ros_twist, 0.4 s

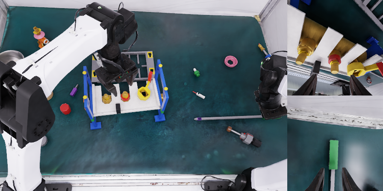R 259 -461 51, -3 -51 -86, -100 -4 6, 31. L 304 55 138, -19 -18 -96, 61 -79 3, 52. Camera -14 21 724, 44 -5 -90, -2 -100 5

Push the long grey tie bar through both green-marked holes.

right_twist: {linear: {x: -0.001, y: -0.023, z: -0.031}, angular: {x: 0.00, y: -0.01, z: 0.00}}
right_gripper: {position: 0.032}
left_twist: {linear: {x: 0.000, y: 0.000, z: 0.000}, angular: {x: 0.00, y: 0.00, z: 0.00}}
left_gripper: {position: 0.053}
